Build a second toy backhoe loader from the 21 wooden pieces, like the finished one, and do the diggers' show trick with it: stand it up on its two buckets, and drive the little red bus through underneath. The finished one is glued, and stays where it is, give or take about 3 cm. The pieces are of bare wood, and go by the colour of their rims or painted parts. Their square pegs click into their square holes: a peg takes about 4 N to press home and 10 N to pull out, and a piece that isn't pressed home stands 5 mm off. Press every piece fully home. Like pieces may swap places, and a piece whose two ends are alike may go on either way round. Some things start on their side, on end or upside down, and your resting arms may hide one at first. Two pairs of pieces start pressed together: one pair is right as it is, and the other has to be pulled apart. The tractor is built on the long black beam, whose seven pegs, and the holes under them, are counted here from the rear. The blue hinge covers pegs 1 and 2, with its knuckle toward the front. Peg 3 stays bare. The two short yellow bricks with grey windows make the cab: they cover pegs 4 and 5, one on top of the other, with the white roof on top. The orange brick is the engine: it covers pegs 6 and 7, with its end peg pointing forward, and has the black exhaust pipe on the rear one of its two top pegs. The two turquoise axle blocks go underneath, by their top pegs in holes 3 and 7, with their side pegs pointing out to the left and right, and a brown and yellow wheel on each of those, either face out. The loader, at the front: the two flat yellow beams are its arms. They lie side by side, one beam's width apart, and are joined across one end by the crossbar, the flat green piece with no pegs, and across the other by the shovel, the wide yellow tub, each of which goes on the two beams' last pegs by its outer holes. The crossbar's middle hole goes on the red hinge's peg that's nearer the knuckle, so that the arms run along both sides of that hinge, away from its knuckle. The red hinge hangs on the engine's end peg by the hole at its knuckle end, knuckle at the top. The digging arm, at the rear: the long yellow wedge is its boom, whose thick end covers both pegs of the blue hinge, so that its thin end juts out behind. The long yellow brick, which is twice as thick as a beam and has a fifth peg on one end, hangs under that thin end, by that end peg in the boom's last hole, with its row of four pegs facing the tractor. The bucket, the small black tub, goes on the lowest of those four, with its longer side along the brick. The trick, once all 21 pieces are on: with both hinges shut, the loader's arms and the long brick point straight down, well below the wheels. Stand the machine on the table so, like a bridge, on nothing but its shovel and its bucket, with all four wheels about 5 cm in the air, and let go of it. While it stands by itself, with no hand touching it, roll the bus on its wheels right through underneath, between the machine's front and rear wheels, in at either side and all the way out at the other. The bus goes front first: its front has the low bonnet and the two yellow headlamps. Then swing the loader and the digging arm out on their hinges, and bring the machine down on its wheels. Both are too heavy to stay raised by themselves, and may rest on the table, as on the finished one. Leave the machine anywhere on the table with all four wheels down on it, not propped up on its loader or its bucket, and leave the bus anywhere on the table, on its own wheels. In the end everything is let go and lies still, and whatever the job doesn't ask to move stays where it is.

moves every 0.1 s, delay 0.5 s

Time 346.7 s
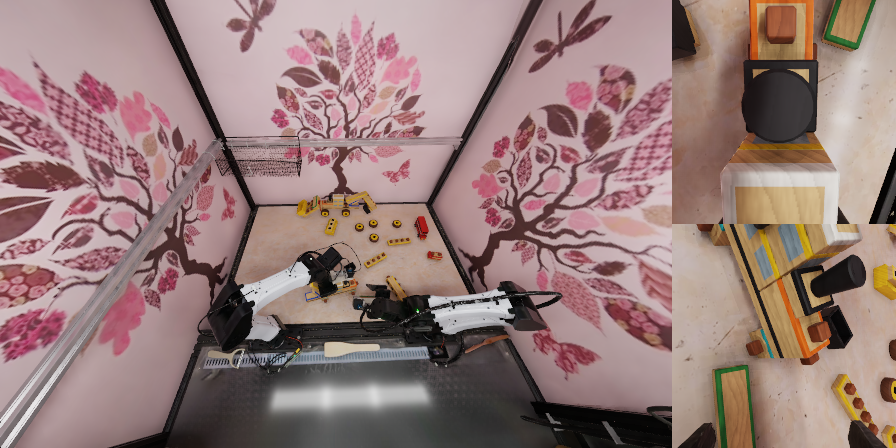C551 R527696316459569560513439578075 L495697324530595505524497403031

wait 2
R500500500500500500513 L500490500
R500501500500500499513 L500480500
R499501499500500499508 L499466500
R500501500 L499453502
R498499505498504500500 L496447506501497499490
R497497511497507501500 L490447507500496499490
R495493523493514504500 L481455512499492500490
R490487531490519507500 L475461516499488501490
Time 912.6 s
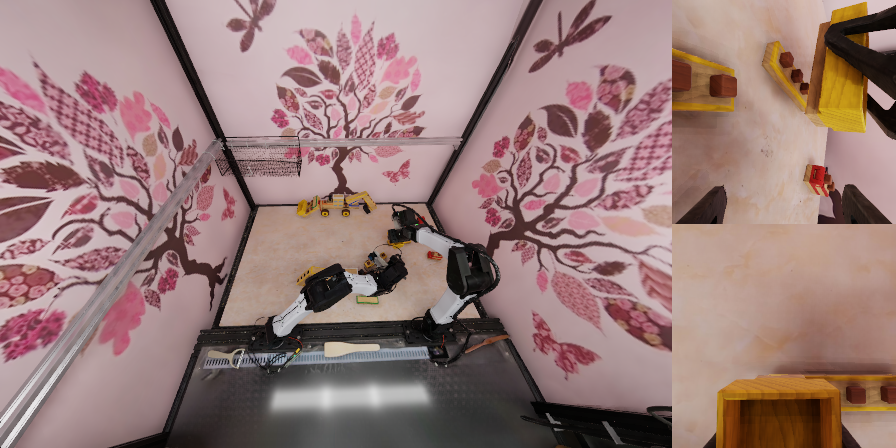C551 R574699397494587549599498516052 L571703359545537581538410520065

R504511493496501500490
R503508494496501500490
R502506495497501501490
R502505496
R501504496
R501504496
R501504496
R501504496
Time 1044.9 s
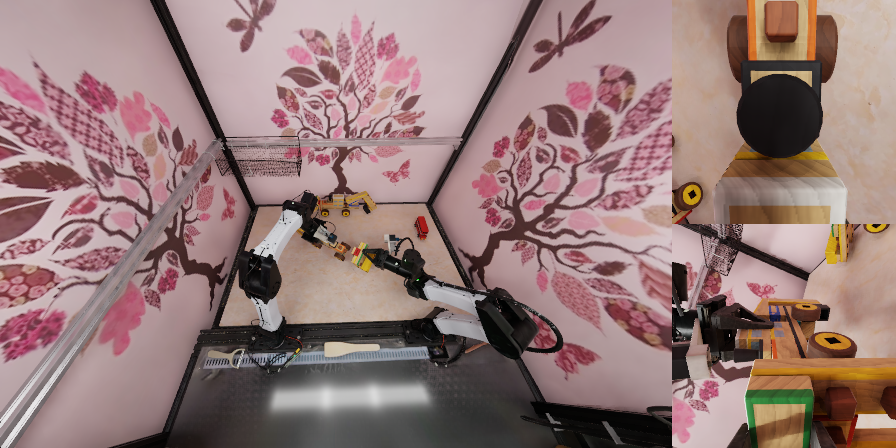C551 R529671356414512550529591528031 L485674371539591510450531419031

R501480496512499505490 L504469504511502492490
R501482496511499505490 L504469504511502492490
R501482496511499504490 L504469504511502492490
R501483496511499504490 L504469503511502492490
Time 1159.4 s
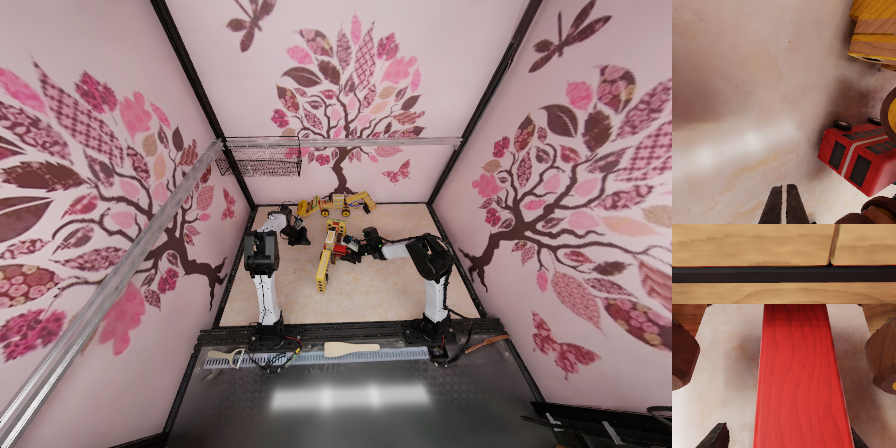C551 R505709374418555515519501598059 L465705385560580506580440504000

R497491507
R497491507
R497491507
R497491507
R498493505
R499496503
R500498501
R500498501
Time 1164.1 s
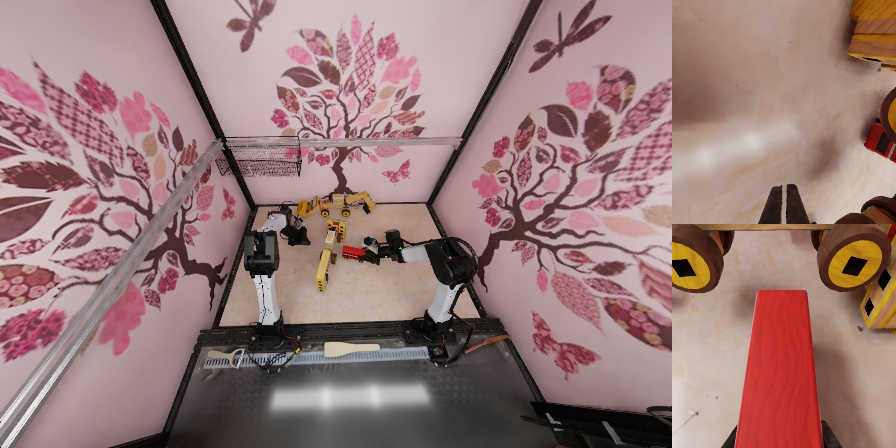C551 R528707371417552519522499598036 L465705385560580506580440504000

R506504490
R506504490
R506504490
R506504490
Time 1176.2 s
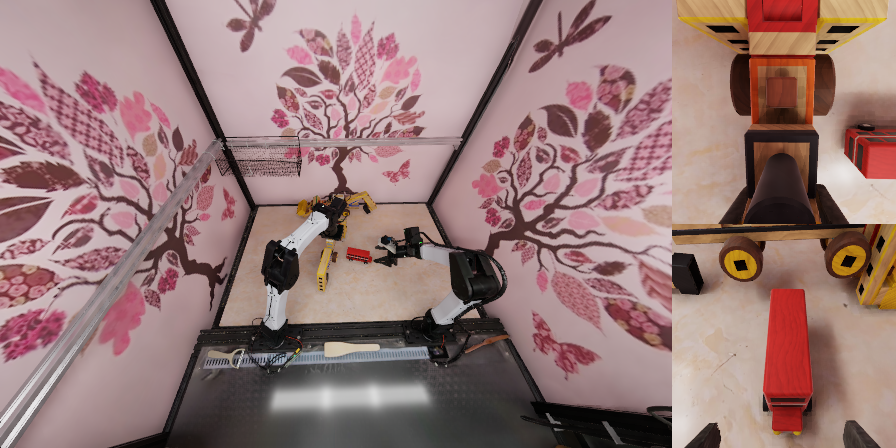C551 R544697366417554518521500598069 L496686382510594532597497477031

L504509514505500498490
L503507512504500499490
L503508506503500499490
L503510501502500499490
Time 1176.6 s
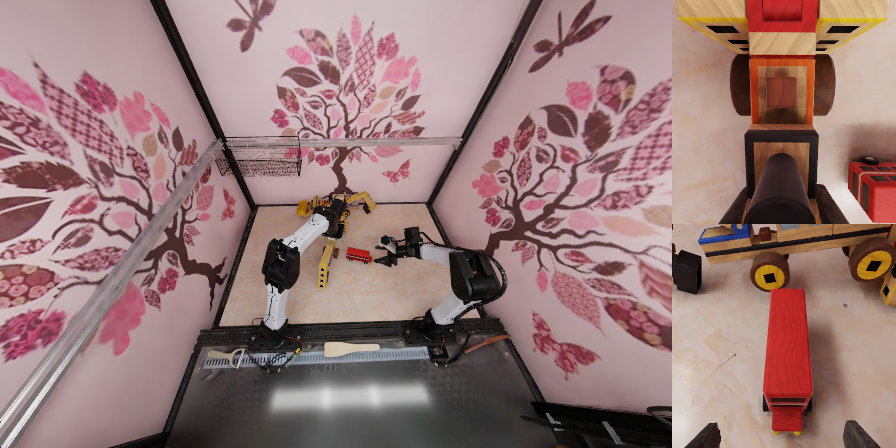C551 R544697366417554518521500598069 L497689388512591540597497477031

L502512496500500500490
L500514490497500500490
L497515484494500501490
L494517479491500502490
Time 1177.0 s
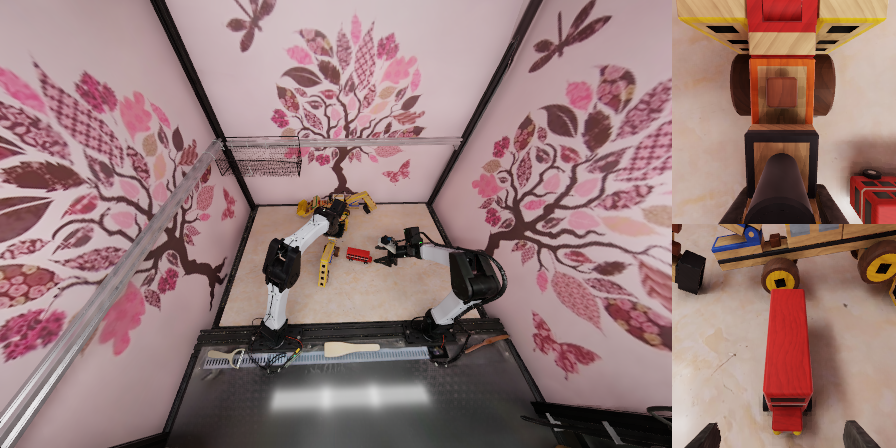C551 R544697366417554518521500598069 L498689389512590542597498476031

L493519475488500503490
L492522470485500504490
L490524467482500504490
L488526466480499505490
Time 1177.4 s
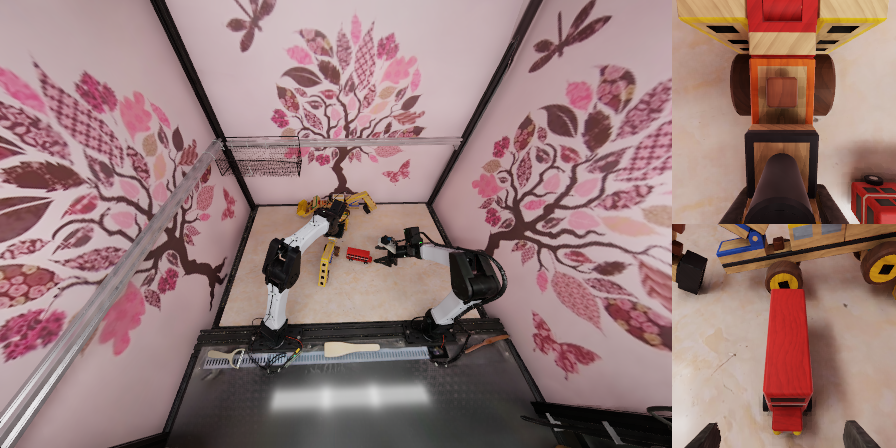C551 R544697366417554518521500598069 L498690390513589544597498476031

L488526465479499505490
L489529463477499505490
L491529461480500505490
L492529458482500504490
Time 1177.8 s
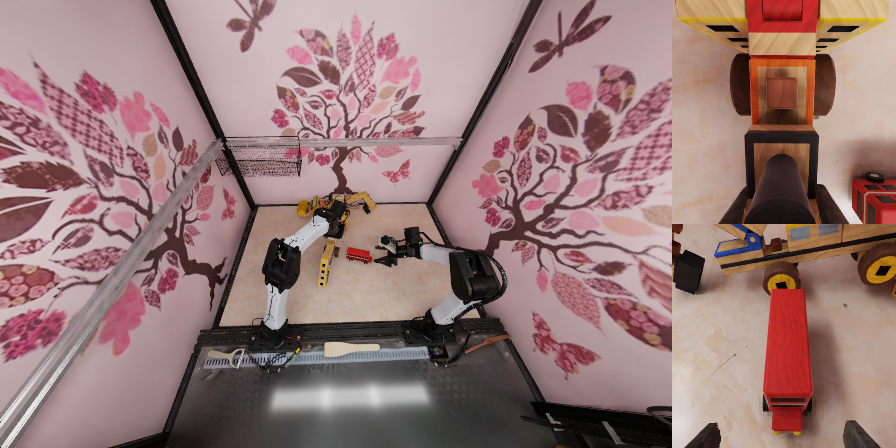C551 R544697366417554518521500598069 L497691389512590542597498476031

L490529452482500504490
L487529447482499504490
L487528449482499504490
L489526454484499504490
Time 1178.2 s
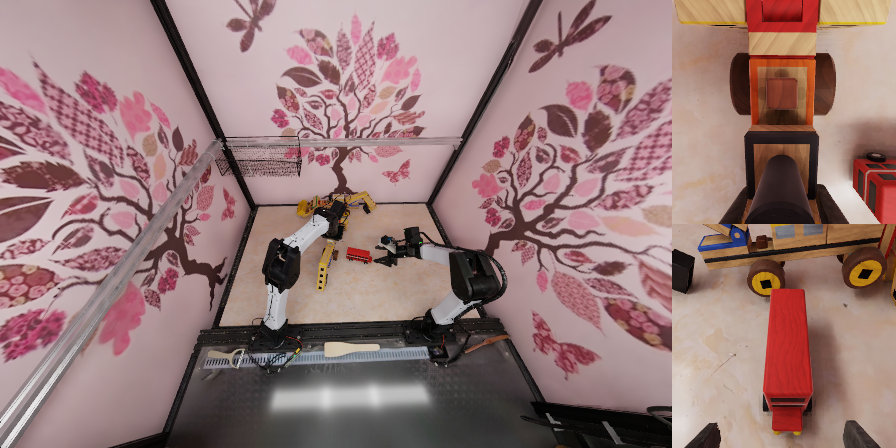C551 R544697366417554518521500598069 L496691385511593536597498476031

L490521462487499503490
L494512471491500501490
L496510476492500501490
L496510478492500501490
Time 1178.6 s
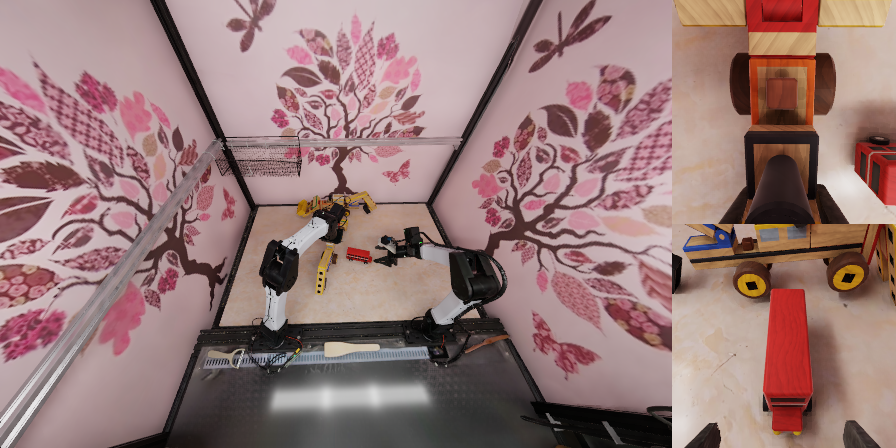C551 R544697366417554518521500598069 L495693378509594531597498476031

L497510479492500501490
L497510479492500501490
L497510479492500501490
L497510479492500501490
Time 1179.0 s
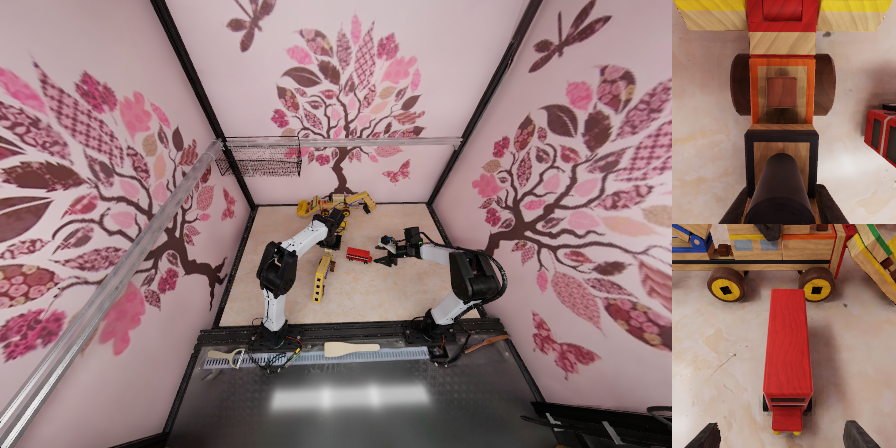C551 R544697366417554518521500598069 L493696373509596526597498477031

L497510479492500501490
L497510481493500502490
L497509484493500502490
L498509486494500502490
L498509487494501502490
L498509487494501502490
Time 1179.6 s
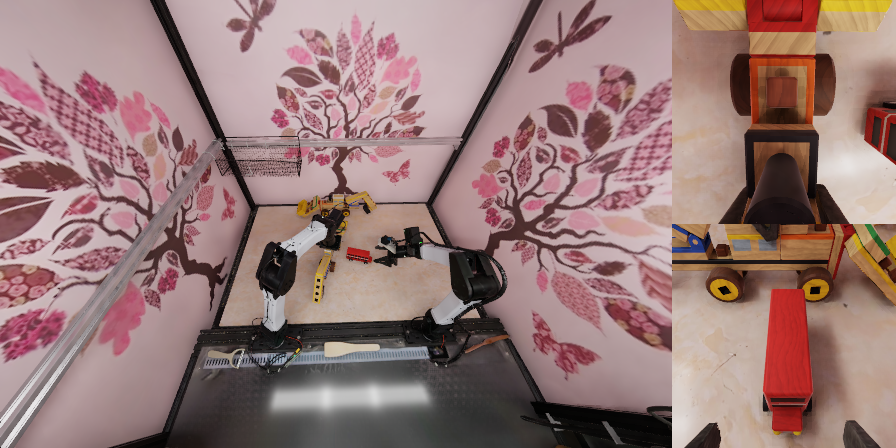C551 R544697366417554518521500598069 L493696373509596526597497477031

L498509487494501502490
L498509487494501502490
L498509487494501502490
L498509488494501502490
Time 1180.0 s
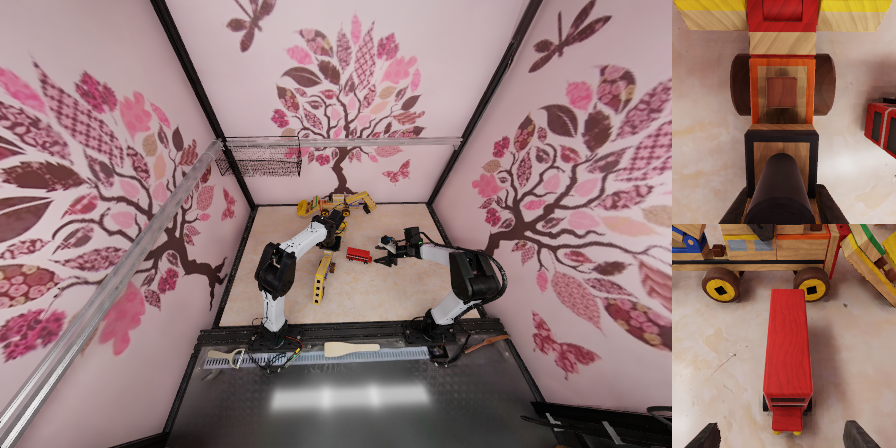C551 R544697366417554518521500598069 L493696372509596526597497478031

L498509488494501502490
L498509488494501502490
L498509488494501502490
L498509488494501502490
L498509489494501502490
L498509489494501502490
L498509490495501502490
L498509491495501501490
L498508492495501501490
L498508492495501502490
L498508492495501502490
L498509492495501502490
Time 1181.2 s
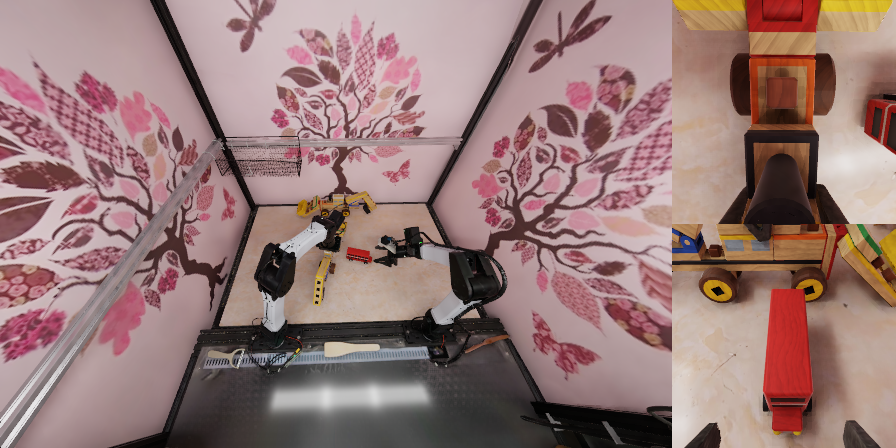C551 R544697366417554518521500598069 L493696371508596525598497478031

L498508492495501502490
L498508492495501502490
L498508492495501502490
L498508492495501502490
L498509492495501502490
L498508492495501501490
L498508492495501501490
L498508492495501502490
L498508492495501502490
L498508492495501502490
L498508492495501501490
L498508492495501501534
L498508492495501501534
L499507494496501501529
L504495514505500498500
L506488524510499496500
L507488525511499496500
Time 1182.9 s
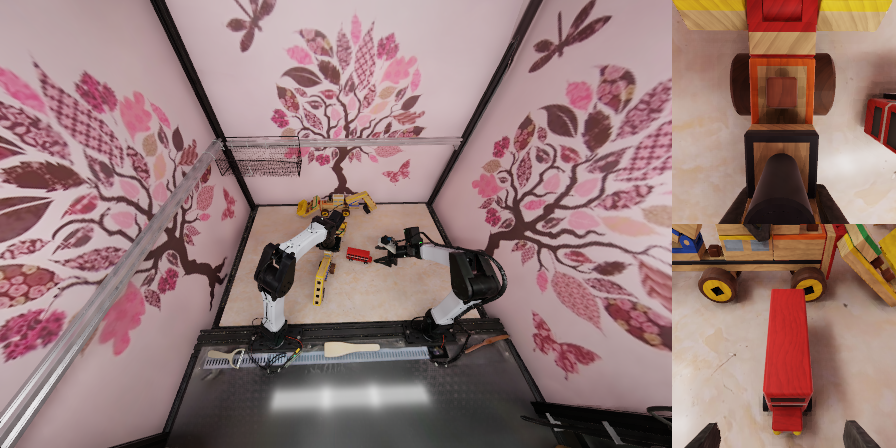C551 R544697366417554518521500598069 L493696370508597525598497478035

L507488525511499496500
L507488525511499496500
L507488525511499496500
L506479523511499496500
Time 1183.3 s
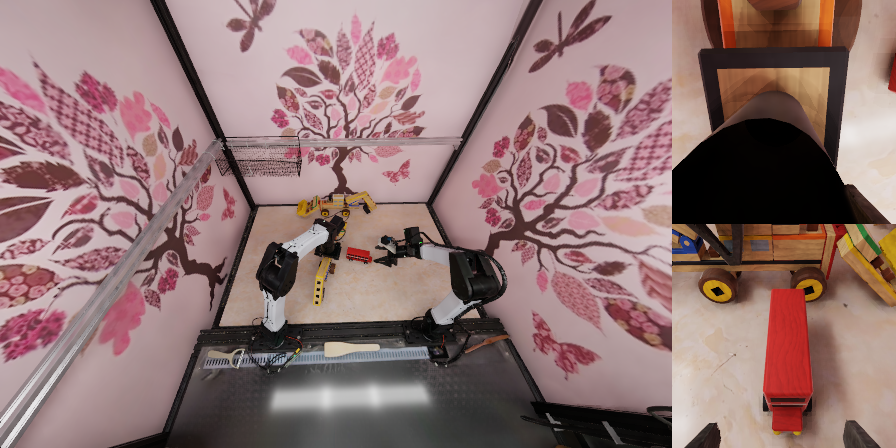C551 R544697366417554518521500598069 L491700362504599511597499477064

L505469520510499496500
L504451515509499496500
L502437509508499497500
L499435505507499497500
L497439501507499498500
L496451499505499499500
L496459499505499499500
L498470502506499498500
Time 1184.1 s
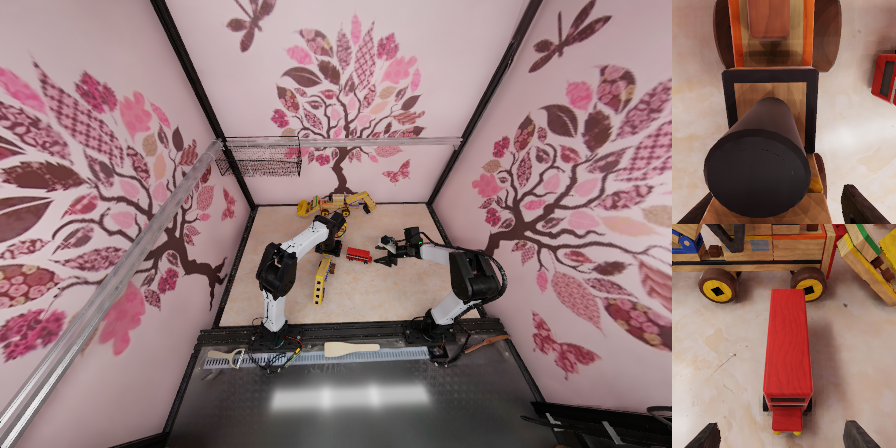C551 R544697366417554518521500598069 L492692364506599514597498477064

L499481504506499498500
L500485506507499498500
L502485509508499497500
L502485510508499497500
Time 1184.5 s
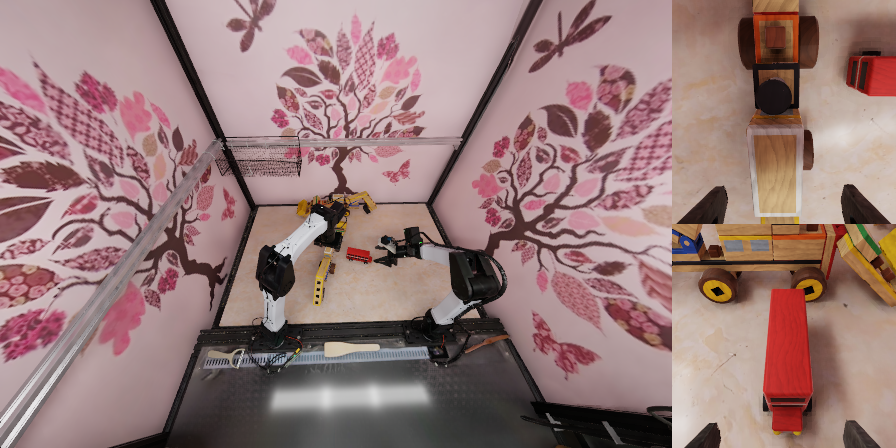C551 R544697366417554518521500598069 L492679363506599514597497477064

L502485510508499497500
L502485510509499497500
L503484511509499496500
L503484511509499496500
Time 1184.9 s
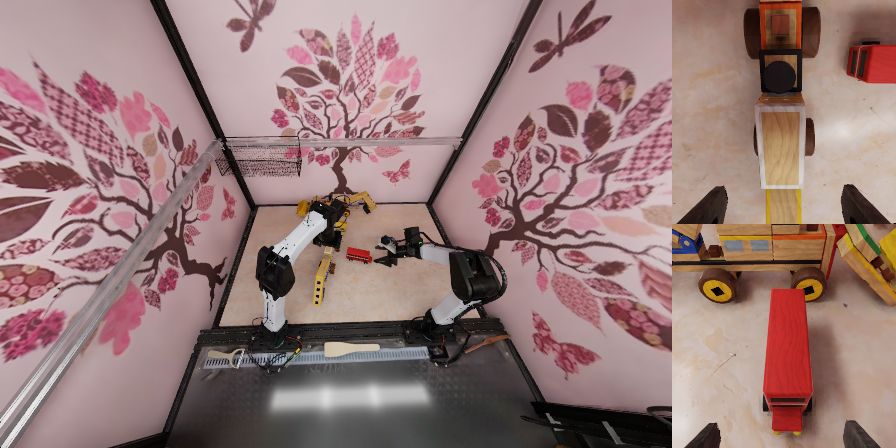C551 R544697366417554518521500598069 L491678362505599512597498477064

L503484511509499496500
L503484511509499496500
L503484511509499496500
L503485511509499497500
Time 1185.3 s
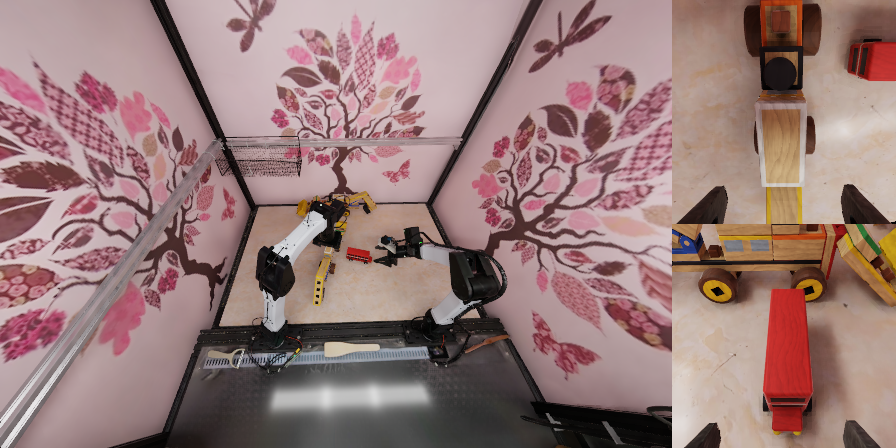C551 R544697366417554518521500598069 L491678362505599512597498477064

L502488510507499497500
L501493508505499499500
L501496506503499499500
L501496506503499499500
L501496506
L501496506
L501496505
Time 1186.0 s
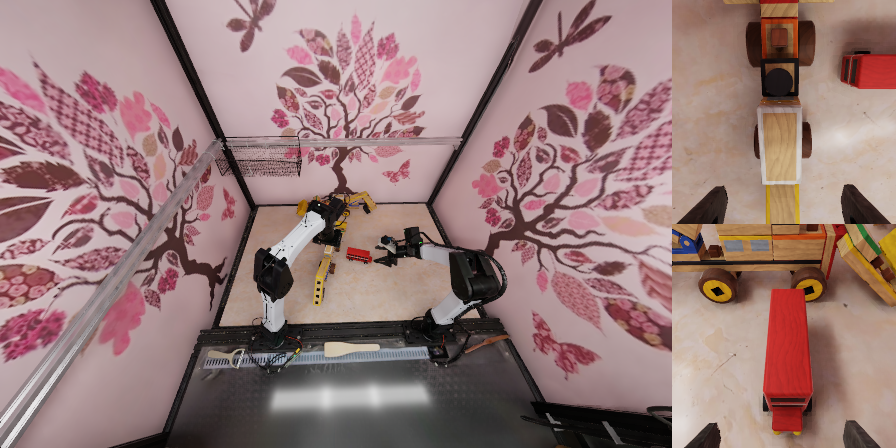C551 R544697366417554518521500598069 L492675363507598517597497477064

L500496505
L500497505
L500497504
L500497504
L499497504
L499497504
L499497504
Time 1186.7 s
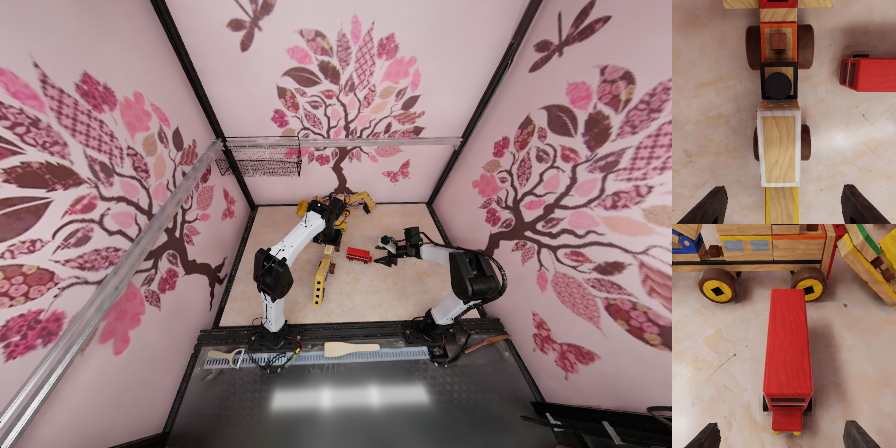C551 R544697366417554518521500598069 L492675363507598518597497477064

L499497504
L499497504
L499497504
L500497503
L500497502
L500498501
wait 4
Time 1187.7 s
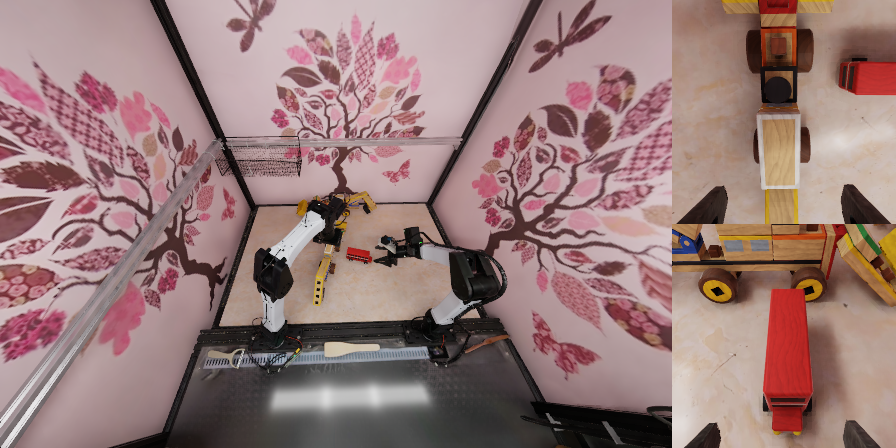C551 R544697366417554518521500598069 L492674364508598519597497477064

hold
hold
hold
hold
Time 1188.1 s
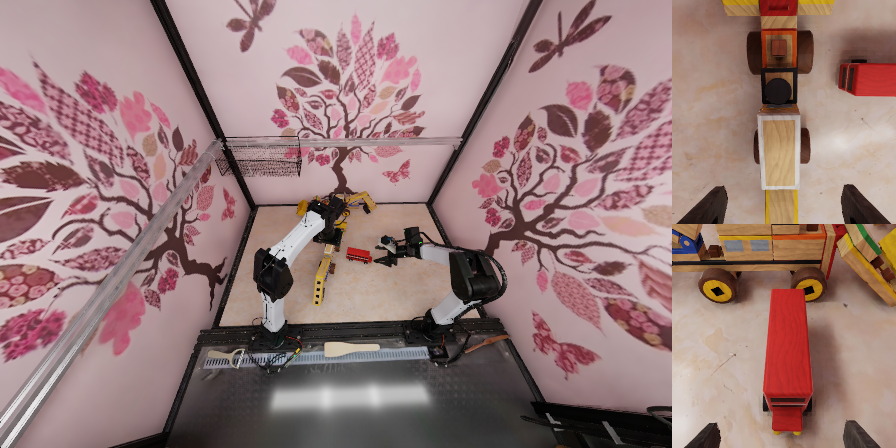C551 R544697366417554518521500598069 L492674364508598519597497477064

hold
hold
hold
hold
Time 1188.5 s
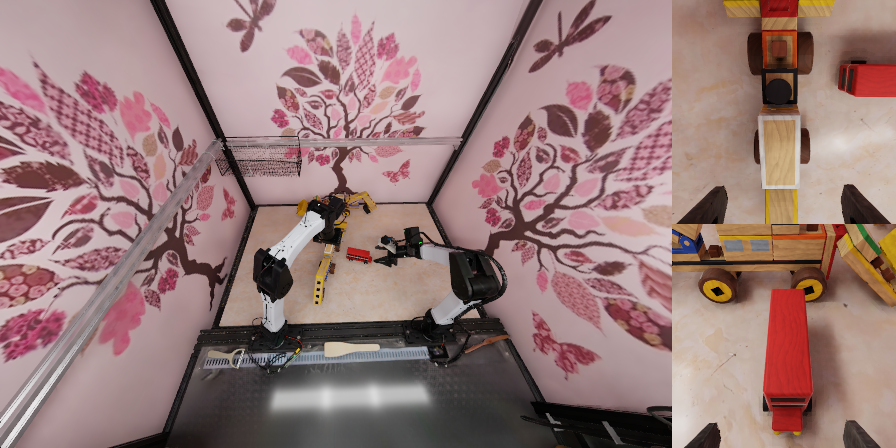C551 R544697366417554518521500598069 L492674364508598520597497477064

done
